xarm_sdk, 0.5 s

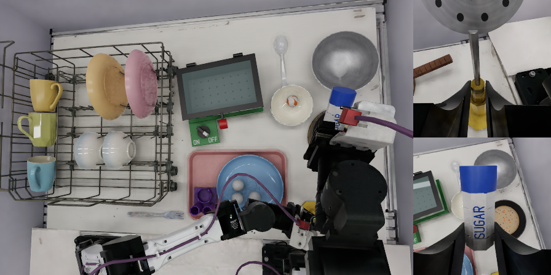R 341 -333 357, 85 -17 -51, -20 -98 0, 34. L 125 -351 124, -22 -97 -14, -97 22 0, 16. Camera 288 -206 876, 8 19 -98, 0 -98 -19
right.set_servo_cartesian([341.1, -333.0, 357.4, -179.8, -59.6, -11.8])
right.set_gripper_position(323)
left.set_servo_cartesian([125.0, -350.9, 123.7, -178.1, -81.9, -104.8])
left.set_gripper_position(152)

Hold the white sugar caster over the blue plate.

right.set_servo_cartesian([341.1, -333.0, 357.4, -180.0, -59.6, -11.7])
right.set_gripper_position(0)
left.set_servo_cartesian([124.0, -346.8, 114.7, -180.6, -82.0, -102.3])
left.set_gripper_position(314)
